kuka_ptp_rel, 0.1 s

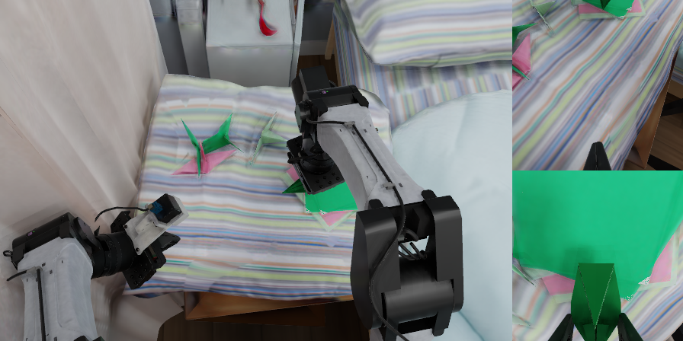R joints 8 119 95 -64 0 77, 402 -86 60, 3 0 -100, -94 -35 -3, 38. L joints 28 90 56 -54 45 88, 288 158 96, 35 -62 -71, -87 -49 0, 0. Camera 71 34 793, 44 -3 -90, -5 -100 0

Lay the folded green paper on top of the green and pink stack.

R: PTP_REL {A1 -1.39, A2 0.73, A3 1.11, A4 -0.57, A5 0.24, A6 -0.87}
R: GRIP(36.5)
